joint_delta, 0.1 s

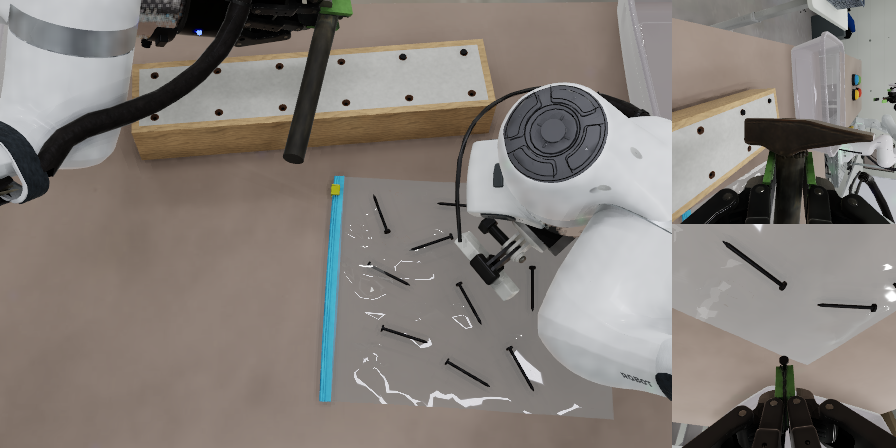R joints 16 -14 12 -150 -34 137 -73, 418 -273 59, 27 -33 -90, 79 62 1, 2. L joints -31 15 6 -112 -92 134 44, 595 -16 171, 22 -88 -42, -12 -45 88, 23. Camera 15 -10 854, 45 -1 -89, -1 -100 0

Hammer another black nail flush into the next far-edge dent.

R525504444623715386376499 L500500500500500500500477
